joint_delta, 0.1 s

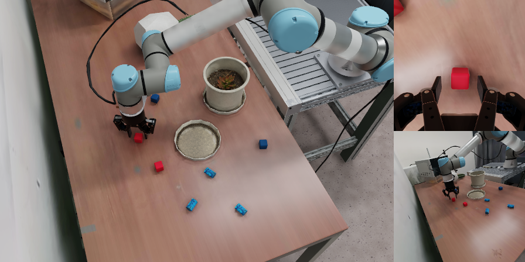R joints -9 -30 56 -115 -90 108, 833 -2 31, -1 0 -100, 88 -48 -1, 56. Camera 895 734 1153, -19 -51 -84, -93 36 0

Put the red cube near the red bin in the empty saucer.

R500502501497500500501
